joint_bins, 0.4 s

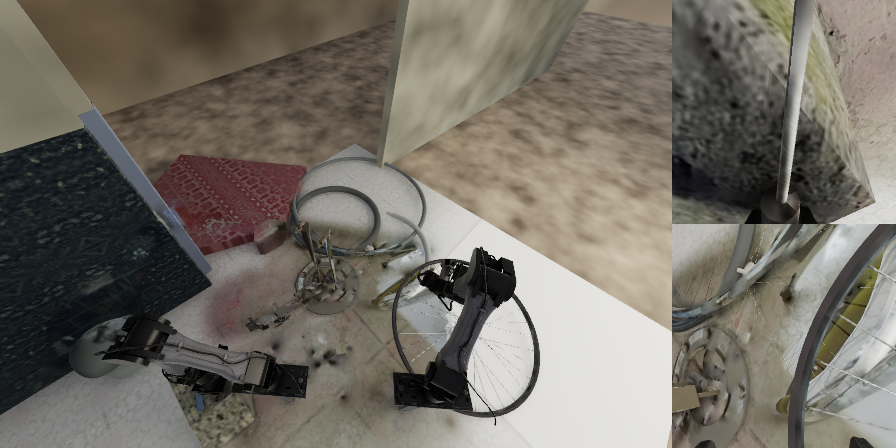R joints -24 137 53 26 -33 9, 413 -304 269, 63 33 -71, -20 -81 -55, 66. L joints 86 137 37 8 -7 84, -13 447 193, -14 -4 -99, 4 -100 3, 16. Camera -120 32 1276, 62 4 -78, 6 -100 0

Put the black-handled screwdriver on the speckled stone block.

127 128 127 129 128 128 184 128 131 129 130 128 128 0
